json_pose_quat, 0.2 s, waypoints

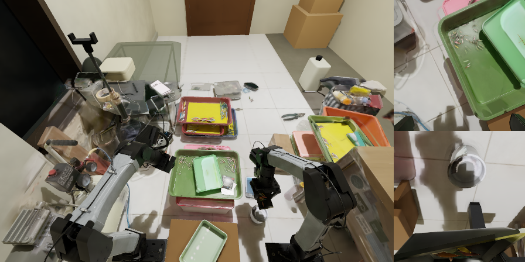R 214 -225 244, -37 -5 -93, 9 -100 2, 68. L 304 223 404, 39 -18 -90, -42 -91 0, 91. Camera -69 48 1041, 65 4 -76, 3 -100 -3
{"right": {"position": [0.214, -0.225, 0.244], "rotation": [0.019, 0.981, 0.040, -0.190], "gripper": 0.068}, "left": {"position": [0.304, 0.223, 0.404], "rotation": [0.047, 0.953, -0.212, 0.213], "gripper": 0.091}}

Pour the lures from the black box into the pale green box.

{"right": {"position": [0.193, -0.193, 0.272], "rotation": [0.008, 0.982, 0.016, -0.187], "gripper": 0.063}, "left": {"position": [0.305, 0.222, 0.404], "rotation": [0.047, 0.953, -0.211, 0.211], "gripper": 0.092}}
